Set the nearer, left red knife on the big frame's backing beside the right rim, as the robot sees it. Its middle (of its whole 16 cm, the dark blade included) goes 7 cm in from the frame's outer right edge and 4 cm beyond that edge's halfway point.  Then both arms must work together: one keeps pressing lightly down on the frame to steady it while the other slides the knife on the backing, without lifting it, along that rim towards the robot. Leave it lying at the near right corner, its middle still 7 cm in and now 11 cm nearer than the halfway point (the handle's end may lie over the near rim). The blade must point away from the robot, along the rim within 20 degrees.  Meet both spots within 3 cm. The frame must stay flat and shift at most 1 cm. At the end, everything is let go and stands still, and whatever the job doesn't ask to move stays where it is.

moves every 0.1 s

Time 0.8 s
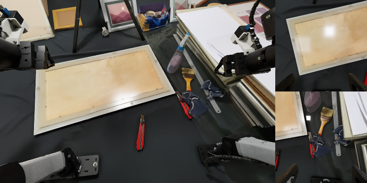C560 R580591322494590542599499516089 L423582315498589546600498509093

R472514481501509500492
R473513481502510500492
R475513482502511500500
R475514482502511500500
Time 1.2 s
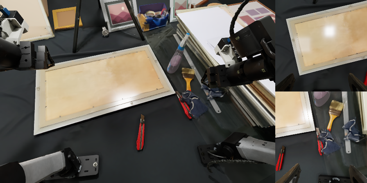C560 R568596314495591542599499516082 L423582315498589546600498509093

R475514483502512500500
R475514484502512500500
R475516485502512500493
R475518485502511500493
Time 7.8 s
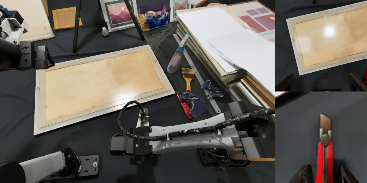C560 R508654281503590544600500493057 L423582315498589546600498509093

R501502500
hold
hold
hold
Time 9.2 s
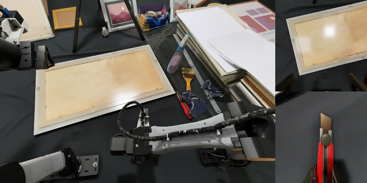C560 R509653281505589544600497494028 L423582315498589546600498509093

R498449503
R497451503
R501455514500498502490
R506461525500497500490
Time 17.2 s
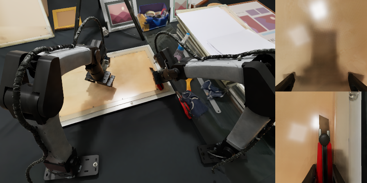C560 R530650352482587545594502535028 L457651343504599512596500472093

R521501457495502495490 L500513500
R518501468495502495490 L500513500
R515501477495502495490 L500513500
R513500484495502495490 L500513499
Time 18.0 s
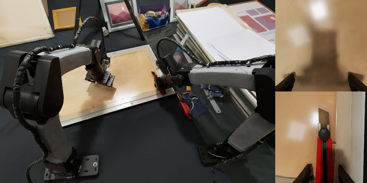C560 R533651344483590541594501535048 L457651343504599512596500472093

R509473493499502497505 L500513500
R507459495500502498508 L500504499
R503445499502501500506 L500494500
R500431502505501502509 L500478499
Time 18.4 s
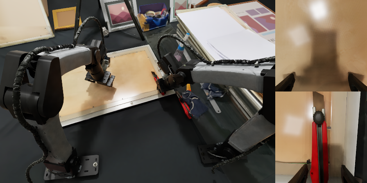C560 R537647339489593534594499534057 L457651342504599512596500472093

R498422501507501504506 L500462498
R500433500507501503506 L499453497
R501448499506501502500 L499450498
R502461500505501501500 L498452495504500499500
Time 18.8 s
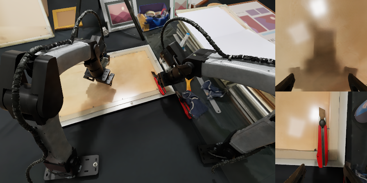C560 R536634338488593535594499535064 L457645341503600508596499472093

R501466502505501502500 L498453495504500499500
R499464505507501503500 L498457498505500499500
R497464508508501504500 L499461500506500499500
R496465509509501505500 L498464500506500499500
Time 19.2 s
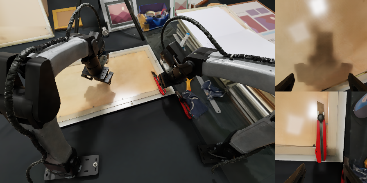C560 R538634336490594533594498535064 L457640339503600506596499472093

R495466510509501505500 L498465500506500499500
R495467510509501505500 L498464501507500499500
R495467510509501505500 L498463502507500498500
R495467510510501505500 L498464502507500498500
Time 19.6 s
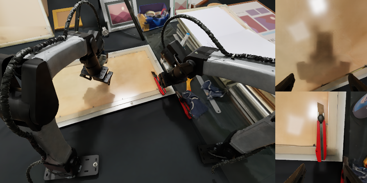C560 R537631337489593534594499534064 L457637337503600505596499472093

R495470509509501504500 L499467503507500498500
R498481507506501502500 L499470504507500499500
R501494505503501500500 L499472504507500499500
R503503502 L499472505508500499500
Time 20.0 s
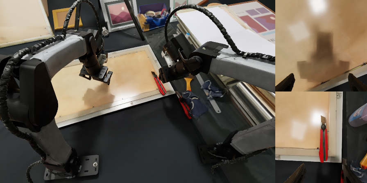C560 R536624339485590540594501534064 L457636337503600505596499472093

R503504501 L499472506508500499500
R502504500 L499472506508500498500
R502504500 L499476506507500498500
R501504500 L500485504505500499500
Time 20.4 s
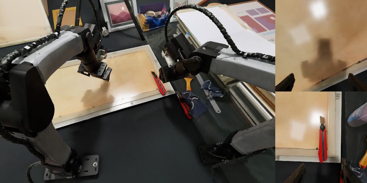C560 R536624339486590541594500534064 L457629338504599512596500472093

R501504499 L500496501
R500504499 L499502499
R500504499 L499503499
R500503500 L500503500
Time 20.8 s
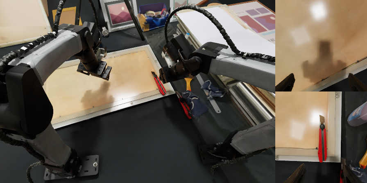C560 R536625339486590540594500534064 L457628338504599513596500472093

L500503500
L500503500
L500503499
L500503499
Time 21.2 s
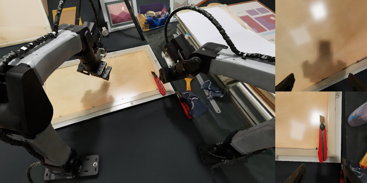C560 R536625339486590541594500534064 L457628338504599513596500472093

L500503499
L500503499
L499503499
L500503499
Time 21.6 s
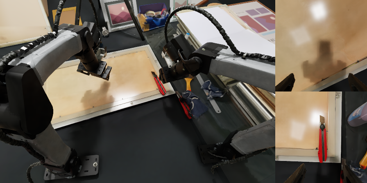C560 R536625339486590541594500534064 L457628338504599513596500472093

L500503499
L500503499
L499503499
L500502499
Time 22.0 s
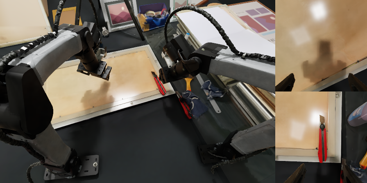C560 R536625339486590540594500534064 L457628338504599513596500472093

L500502499
hold
hold
hold
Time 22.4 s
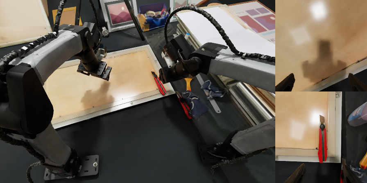C560 R536625339486590540594500534064 L457629338504599512596500472093

done
